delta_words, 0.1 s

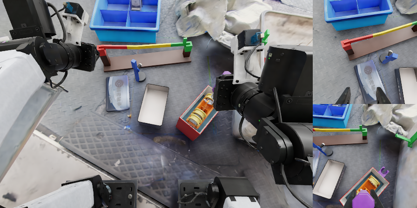R 162 349 210, -7 66 75, 100 1 8, 20. L -193 397 330, 15 73 66, 98 0 -22, 35. Camera 659, 0 92 39, 100 0 0

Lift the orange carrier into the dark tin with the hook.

R left 5 up 47 near 3 tipnear 2 close 14 L right 0 tipaway 0 open 1
